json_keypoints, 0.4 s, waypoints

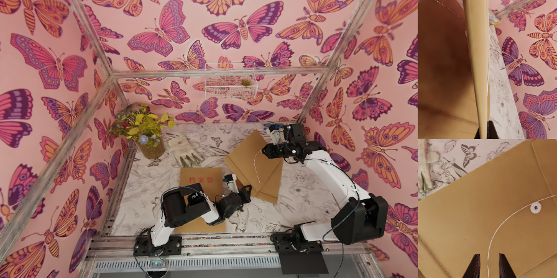R 354 -198 212, 52 38 -77, 28 -92 -26, 19. L 226 -120 86, 67 -71 -22, -21 -46 86, 3. Camera -126 73 891, 64 0 -77, -2 -100 -2
{"right": {"points": [290.8, -243.4, 303.4, 348.1, -180.4, 216.7, 359.0, -216.4, 206.5]}, "left": {"points": [145.4, -35.2, 112.2, 223.8, -125.3, 96.1, 228.5, -114.7, 76.4]}}

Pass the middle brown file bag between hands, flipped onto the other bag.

{"right": {"points": [244.9, -250.9, 336.0, 326.9, -171.8, 287.8, 320.4, -213.7, 245.4]}, "left": {"points": [167.1, 55.5, 153.4, 252.2, -28.4, 138.4, 264.2, -13.0, 134.0]}}
